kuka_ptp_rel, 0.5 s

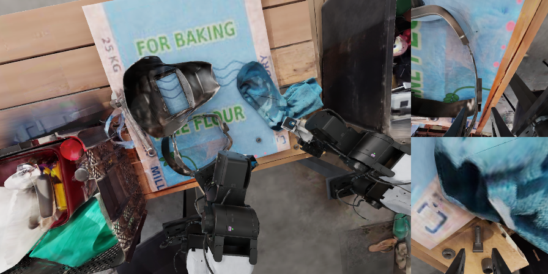R joints 39 104 67 -53 0 -12, 247 -113 33, 0 0 -100, 77 -64 0, 32. L joints -24 86 64 -70 0 49, 223 212 107, -2 2 -100, -96 -29 1, 30. Camera 432 235 623, -19 -6 -98, -23 -97 10

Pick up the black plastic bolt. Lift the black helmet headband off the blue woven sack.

R: PTP_REL {A1 -0.05, A2 0.96, A3 -1.43, A4 2.39, A5 0.00, A6 -0.05}
R: GRIP(31.8)
L: PTP_REL {A1 -0.05, A2 0.50, A3 -3.04, A4 3.66, A5 -0.01, A6 -0.18}
L: GRIP(29.7)
